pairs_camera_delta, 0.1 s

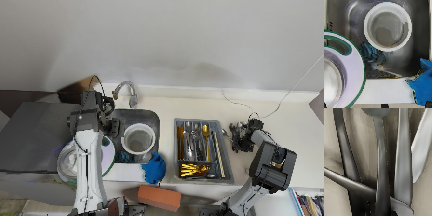R 440 229 934, 3 45 89, 94 28 -17, 23. L -211 88 669, 0 23 97, 100 4 -1, 92. Camera 877, 3 -63 -78

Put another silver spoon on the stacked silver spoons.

R: position x=+3 y=-6 z=-5 rotation rx=+0.2 ry=+0.5 rz=-0.4 grip=+1 | L: rotation rx=+0.1 ry=+0.0 rz=+0.0
